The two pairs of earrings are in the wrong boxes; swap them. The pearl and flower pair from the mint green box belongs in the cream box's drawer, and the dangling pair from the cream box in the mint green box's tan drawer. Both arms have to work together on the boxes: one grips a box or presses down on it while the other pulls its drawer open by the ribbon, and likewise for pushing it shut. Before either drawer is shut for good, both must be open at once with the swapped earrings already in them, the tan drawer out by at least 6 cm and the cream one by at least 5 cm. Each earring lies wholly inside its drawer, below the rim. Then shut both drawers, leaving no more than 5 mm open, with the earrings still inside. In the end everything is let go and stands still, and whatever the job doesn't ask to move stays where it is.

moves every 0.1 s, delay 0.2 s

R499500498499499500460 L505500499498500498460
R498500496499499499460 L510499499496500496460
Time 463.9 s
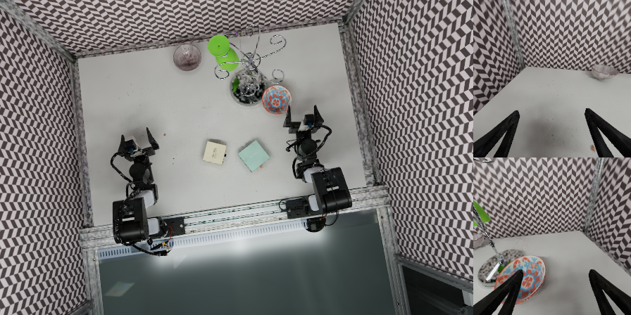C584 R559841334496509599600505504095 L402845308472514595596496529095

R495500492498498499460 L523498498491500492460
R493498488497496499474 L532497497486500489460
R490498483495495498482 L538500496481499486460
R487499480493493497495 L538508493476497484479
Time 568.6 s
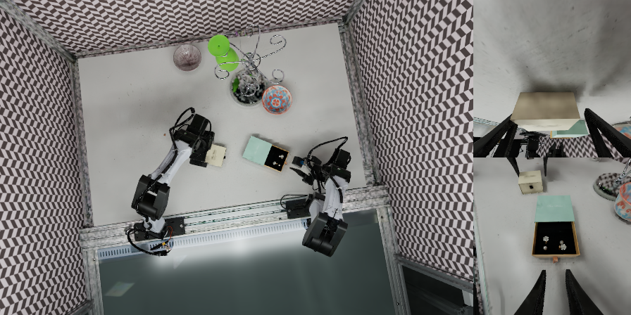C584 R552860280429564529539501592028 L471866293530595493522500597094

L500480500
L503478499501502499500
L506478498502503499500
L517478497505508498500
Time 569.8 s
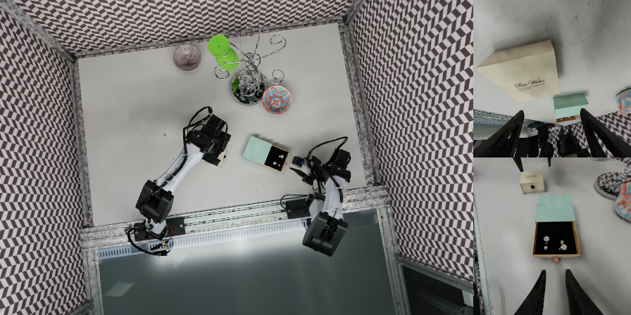C584 R552860280429564528539502592028 L487855293534594498542486590080

L538499503512518494490
L536500504512517495490
L535500505512516494490
L530499505511514495490
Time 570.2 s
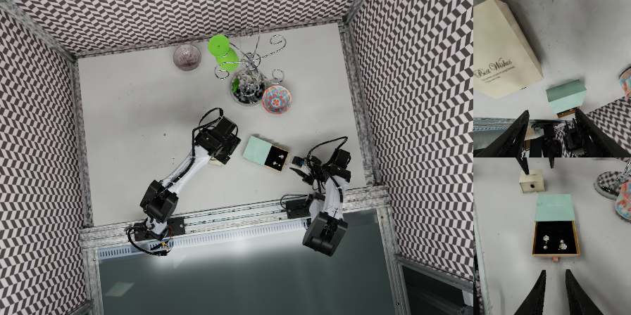C584 R553861280429565529539501592028 L495854293538593501552478582067

L527499504510512495490
L525498504509511495490
L523498503508510496490
L519497503507509496490
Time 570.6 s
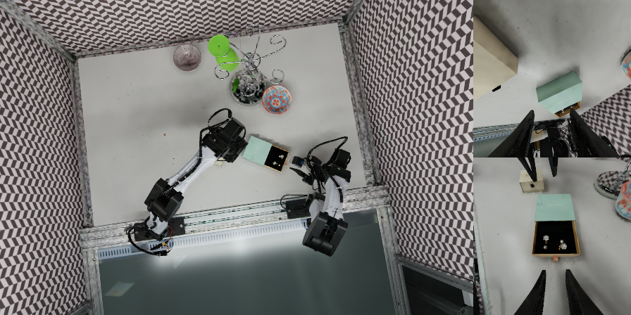C584 R553861280429565528539501592028 L504855294541591503561470573050

L518498503507508496490
L518498502507508497490
L519499501507508497490
L518499501506508497490
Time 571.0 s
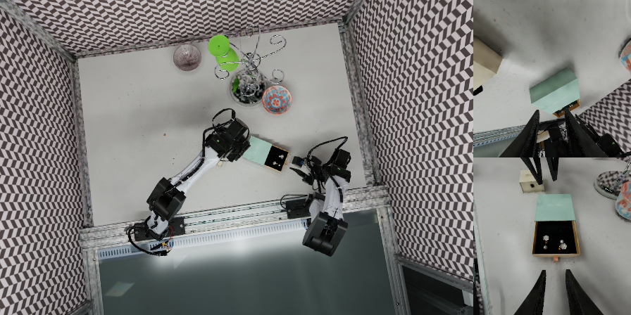C584 R553861280429565528539501592028 L507856295543590504564466569037

L515498501505507497490
L512497502505505497490
L510496502505505497490
L510496501504504497491
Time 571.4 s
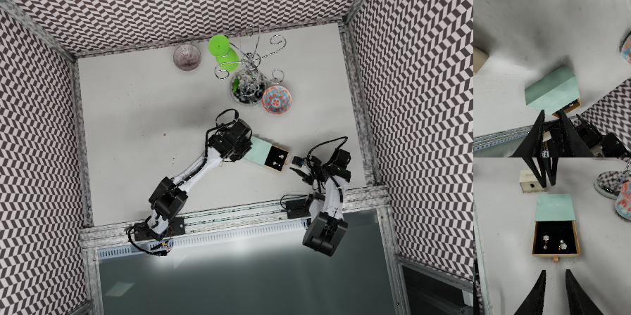C584 R553861280429565528539501592028 L509857295544590504567465566020

L509497500504504498492
L509497500504504498494
L508497500503504498500
L505498501502502498500
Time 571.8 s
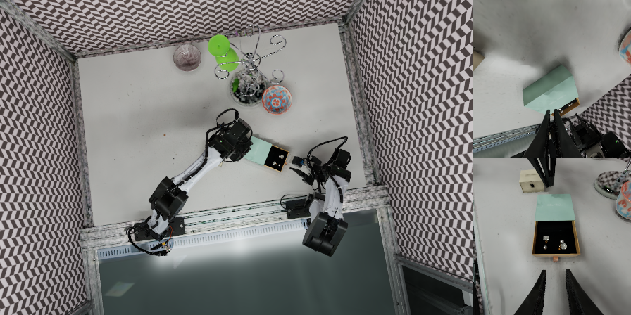C584 R553861280429565528539501592028 L510856295544589505567463564005

L502499501
hold
hold
hold
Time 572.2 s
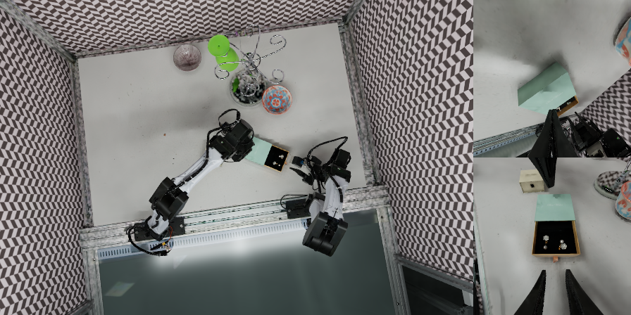C584 R553861280429565528539501592028 L512856295546589506568460562002

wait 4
L499504499
L499507499
L499513499500501501500
L499518498
L499521499
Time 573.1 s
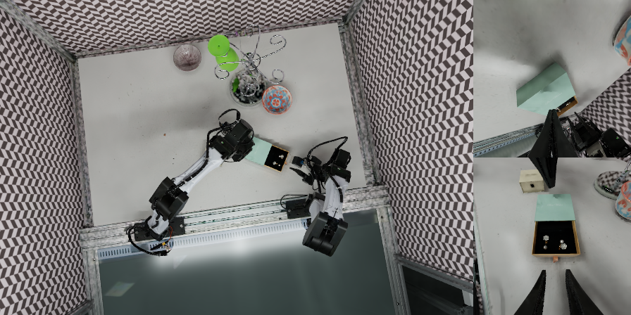C584 R553861280429565528539501592028 L512856295546588507568460561002

L500522499
R498503501 L500518500
R497507501 L501513500
R494515502 L501508500
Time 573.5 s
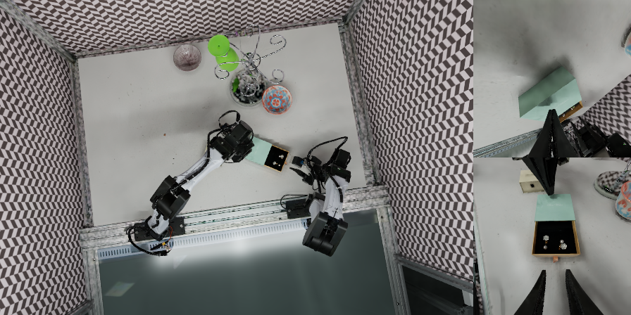C584 R553861280429565528538501592028 L512861295546589506568460561002

R492521504 L500506500
R490520507 L499507499
R491515512 L499507499
R490507516503503499500 L499507498
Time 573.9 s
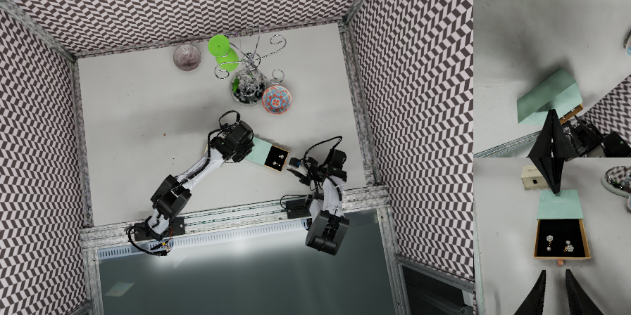C584 R550865279428565525536503593028 L512862295547588507568459561002

R489503518502504499500 L499506499
R484500519502504500500 L499506498
R481499520502505500500 L499505498
R479499522502506499500 L499505498
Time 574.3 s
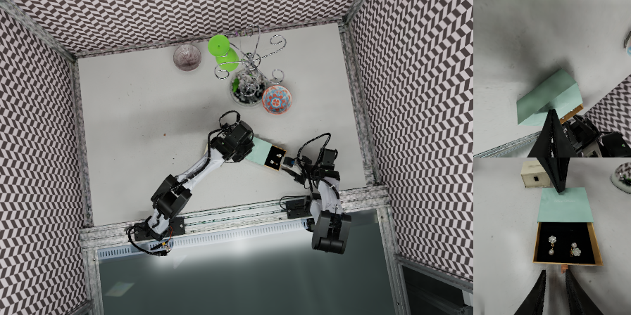C584 R545868280428565524534504594028 L512862295547588507568459561002

R479498522502507499500 L499505498
R487499519501507500500 L499505498
R489499519501507501500 L499505498
R490499517501507500500 L499505498
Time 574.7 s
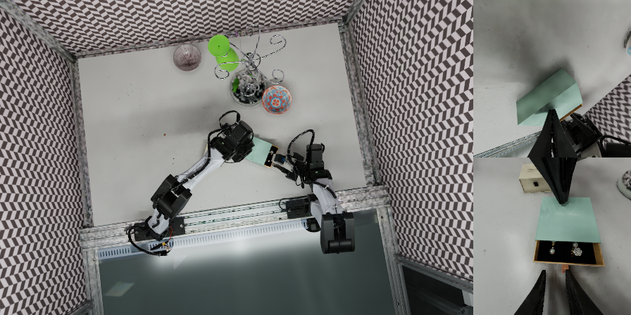C584 R537869283428565523532503595028 L512862295547588507568459561002

R488498516503505500500 L499505498
R491496516504505500500 L499505498
R493496516504504501500 L499505498
R493496515504504501500 L499505498
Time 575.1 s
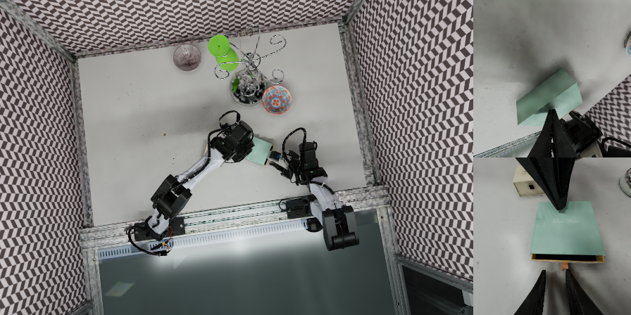C584 R533870285429566523535505594028 L512862295547588507568459560002

R492495514504503501500 L499505498
R492494514504503501500 L499505498
R493493514504503501500 L499505498
R493494514505502501500 L498505497
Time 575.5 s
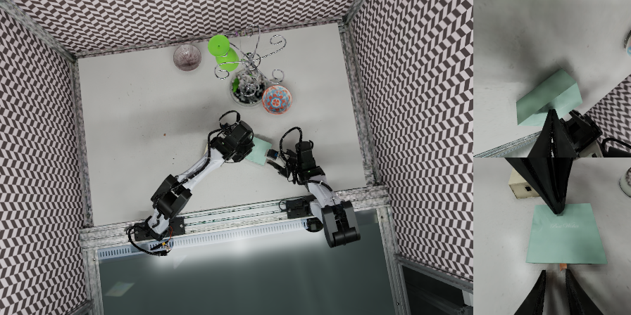C584 R531870286429567524536505593028 L512862295547588507568459560002

R494493512505501501500 L498505497
R494491512505500502500 L497505497
R494491511505500502500 L497505496
R494491511505500502500 L497505496
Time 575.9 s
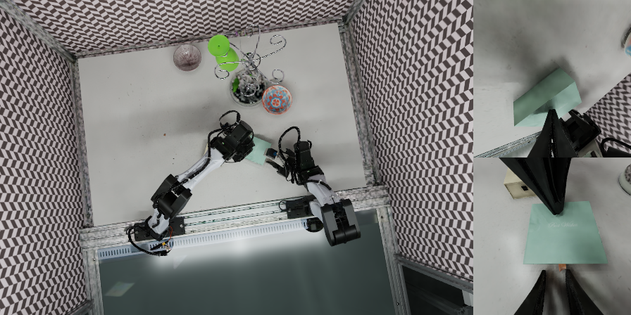C584 R531871287430567525538506592028 L513862296547588508568458560002

R495491511505500502500 L497505496
R495491511505500502500 L497505496
R495491511505500502500 L497505496
R495491511505500502500 L497505496
R494491511505500501500 L497505496
R493491512505500501500 L497504496
R492491512505500502500 L497505496
R491491512505500502500 L497505496
R491491512505500502500 L497505496
R491491512505500502500 L496505496497500502500
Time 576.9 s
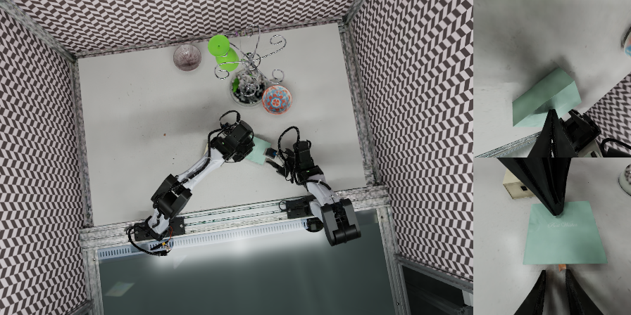C584 R530871287431568525539505592028 L513862296547588508568458560002

R492491512505500502500 L496505495497500502500
R492491511505500502500 L496505496497500502500
R493491511505500502500 L496505496
R493491511505499502500 L496504496
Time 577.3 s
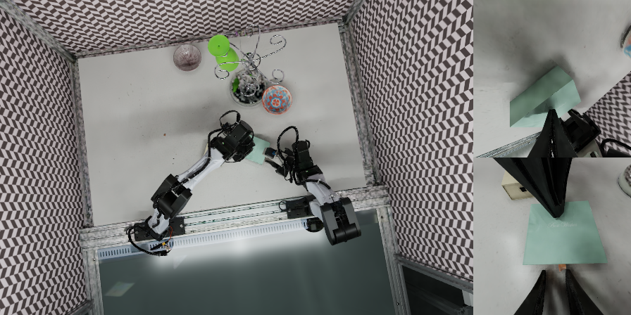C584 R530871288431568526539505592028 L513862296548588508568457560002

R494491510505499502500 L497504496
R494491510505499502500 L497504496
R494491510505499502500 L497504497
R494491510505499502500 L497504496
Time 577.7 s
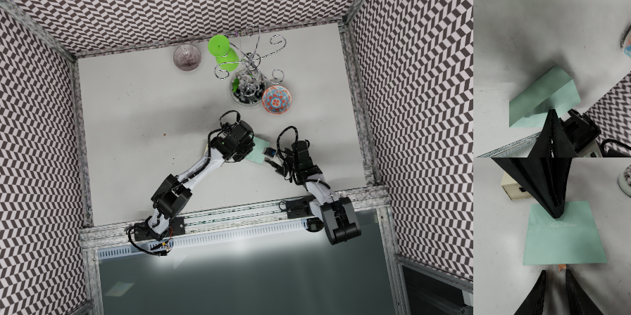C584 R529871288431568526539505592028 L513862296548588508568457560002

R493491510505499502500 L497504497
R492491510505499502500 L497504496
R491491511505499502500 L497504497
R490491512505499502500 L497504497
R490491512505500502500 L497504496
R490491511504500503500 L496504496
R491491510504500503500 L496504496
R492491510504499503500 L496504496
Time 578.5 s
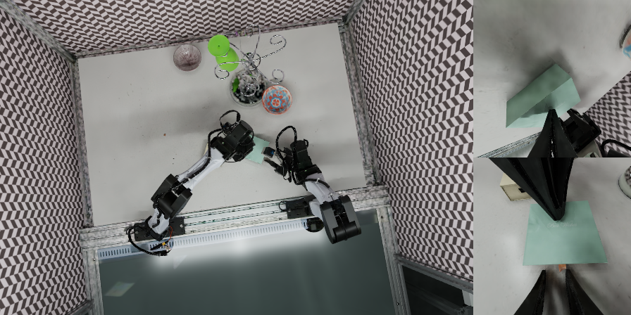C584 R529871288431568526539504592028 L513862296548587508568457560002

R492491510504499502500 L496504495
R493491509504499502500 L496504496
R493491509504499502500 L496504496
R493491509504499502500 L496504495
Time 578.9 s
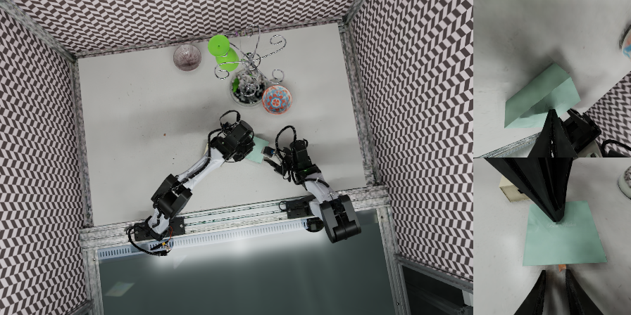C584 R528871289431568526539505592028 L513862296548587509568457560002

R493491509504499502500 L496504495
R493491509504499502500 L496504495
R492491509504499502500 L496504495
R492491509504499502500 L496504495
R490491510504499503500 L496504495
R489491510504499503500 L496504495
R489491510504499503500 L496504495498500502500
R489491510504499503500 L496504495497500502500
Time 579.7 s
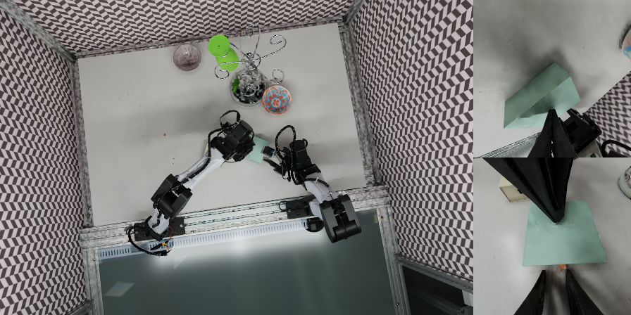C584 R528871289431568526539504592028 L513862297548587509568457560002

R490491510505499503500 L496504495497500502500
R491491509504499502500 L496504495497500502500
R491491508504499502500 L496504494497500502500
R492491508504499503500 L496504494497500502500
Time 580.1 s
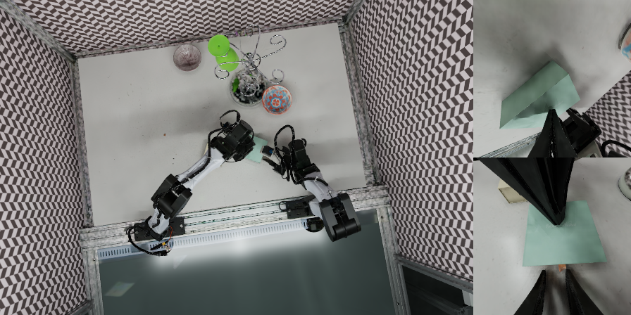C584 R527871289431568526539504592028 L513862297548587509568457560002

R492491508504499503500 L496504494497500502500
R492491508504499503500 L496504494497500502500
R492491508504499503500 L496504494497500502500
R492491508504499503500 L496504494497500502500
R494491507504499503500 L496504494497500502500
R496491506504499503500 L496504494497500502500
R500490504504499503500 L496504494497500502500
R504489502504499503500 L496504494497500502500
R508482499504499503500 L496499494497500502500
R510477497504498502500 L496494494497500502500
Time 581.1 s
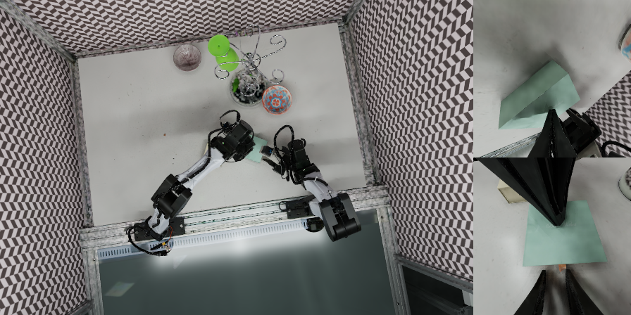C584 R527871289431568526539504592028 L513862297548587509568457560002

R508473496503498502500 L496486494497500502500
R506470497502497502500 L496478494497500502500
R507466500501497502522 L492470494497500502540
R510463502501497501522 L491461497499500500540
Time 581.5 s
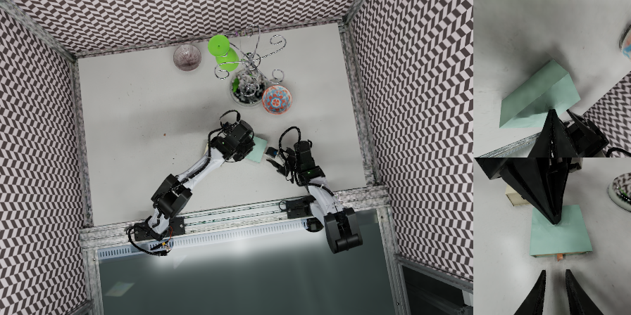C584 R531865288431567528540503592028 L513862296547588508568458560002

R517461502501497501512 L481452497500500499530
R522461501501497501500 L471444496501499499509
R520467499501496502500 L471440498503499497505
R514474496501495502500 L475440502505499495500
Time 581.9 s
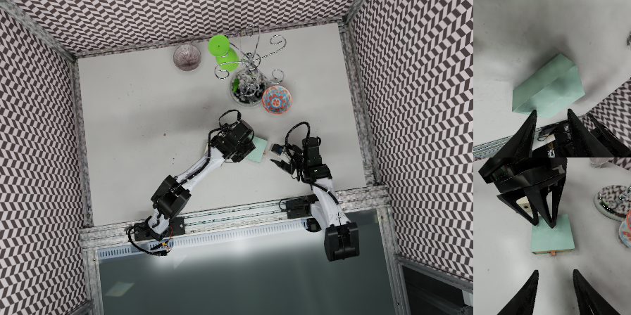C584 R536855290431566530542502591049 L510859293543590503571465561047

R505484493501494502500 L485452502505500494500
R500489495501494502500 L492464501503500495500
R497491498502496502500 L497470501503500495500
R498490502504497502500 L498471503504500495500
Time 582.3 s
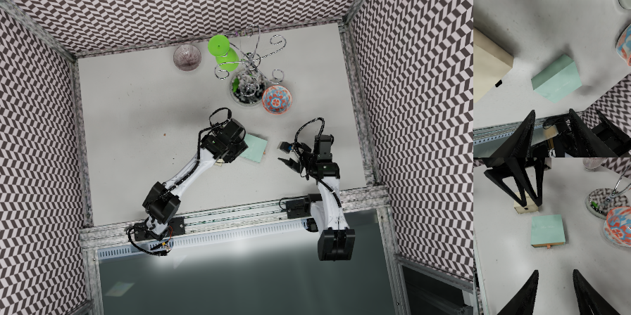C584 R541849290431567529541503591049 L503851293542591503571465562049

R498489505505498502500 L499470504504499494500
R498488506505498502500 L500470505504499494500
R498489506505499502500 L500471505505499494500
R499492504503499502500 L501476505504499495500
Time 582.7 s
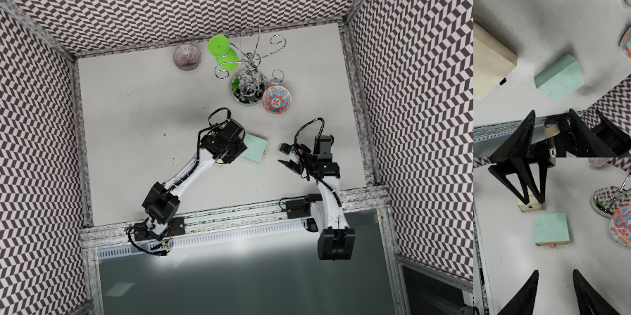C584 R541849289430567526539505592049 L502850292542591502571466561049

R499497502 L502485504503500497500
R500498501 L502494503
L501502501
L500504500
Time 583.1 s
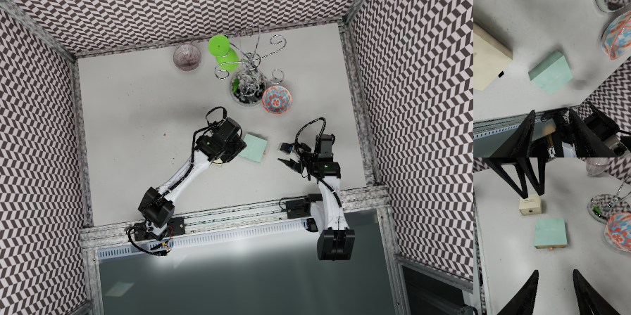C584 R540847290429565527538503593049 L502843293546588506569460560049

L500504500
L500504500
L500504500
L500504500
L500504500
L500504500
L500504500
L500503500
L500503500
L500503500
L500502500
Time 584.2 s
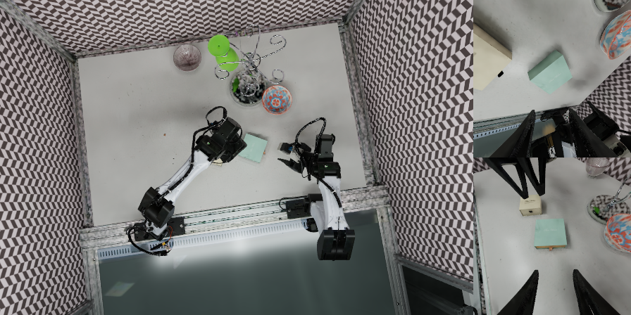C584 R540847290429565527537503593049 L502843293546588506569460560049

hold
hold
hold
hold
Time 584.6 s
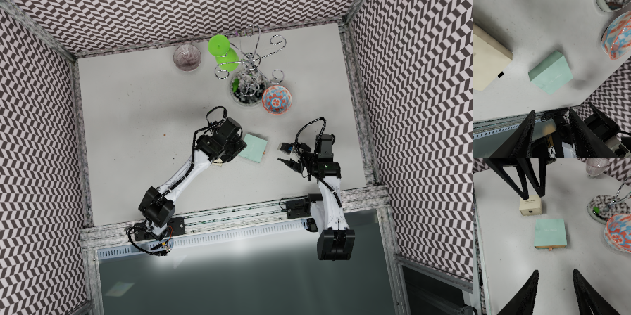C584 R540847290429565527537503593049 L502843293546589505569460560049

hold
hold
hold
hold
